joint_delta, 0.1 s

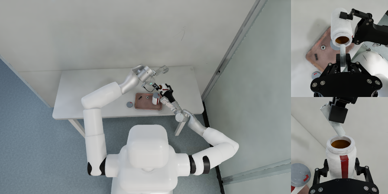R joints 42 55 -69 -102 18 2 -27, 567 -138 185, 91 41 4, 27 -67 69, 52. L joints -114 8 105 -66 -122 64 6, 525 -76 258, 28 -34 -90, -78 -63 0, 11. Camera -147 31 1257, 51 -3 -86, -1 -100 2

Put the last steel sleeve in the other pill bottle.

R500500500500500500500460 L478470557524494472451489
